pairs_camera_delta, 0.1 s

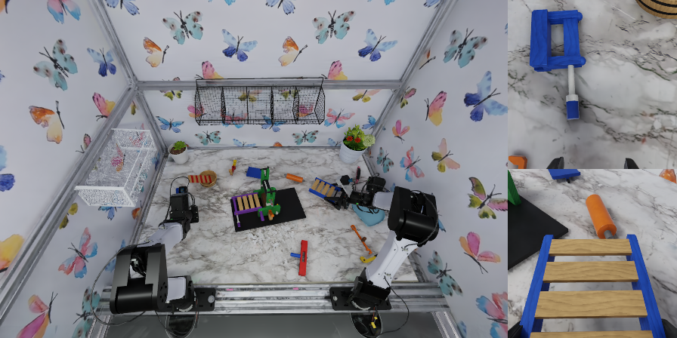R 350 107 976, -77 -15 62, 56 -64 53, 83. L -284 181 919, -17 -3 98, 98 -8 17, 40. Camera 881, 0 -63 -78

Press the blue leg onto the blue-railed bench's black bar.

R: position x=+0 y=+0 z=+0 rotation rx=+0.0 ry=-0.1 rz=+0.0 grip=-41 | L: position x=-16 y=-8 z=+4 rotation rx=+3.0 ry=-3.8 rz=-2.1
